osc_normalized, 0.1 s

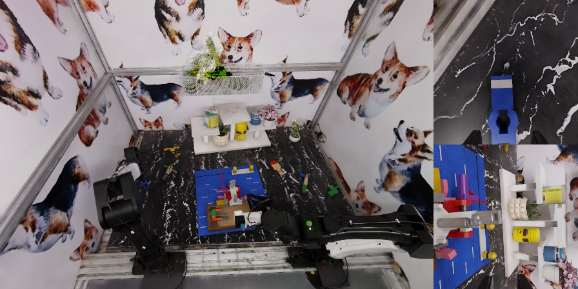R 164 -53 203, 82 44 -37, 42 -1 91, 18. L 374 451 62, 42 26 -87, 57 -82 3, 40. Camera -145 74 863, 66 -1 -75, -3 -100 -2

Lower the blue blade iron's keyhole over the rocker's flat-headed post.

[0.000, 0.000, -0.002, 0.000, 0.000, 0.000, 0.61, 0.000, 0.002, 0.003, 0.000, 0.000, 0.000, 0.10]
